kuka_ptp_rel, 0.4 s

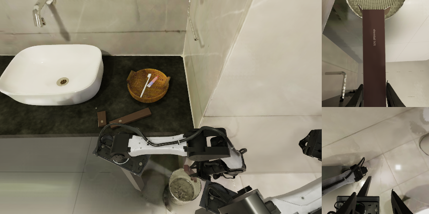R joints -42 59 78 -87 -19 -38, 174 -310 266, 49 0 -87, 0 -100 0, 50. L joints -68 172 116 -75 1 2, 116 -59 -196, -24 60 -76, -94 -35 3, 32. Camera -146 -15 705, 51 24 -83, 41 -91 0

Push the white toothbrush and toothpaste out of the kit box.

R: GRIP(49.8)
L: PTP_REL {A1 0.13, A2 -0.20, A3 -0.42, A4 0.37, A5 0.13, A6 0.18}
L: GRIP(16.2)
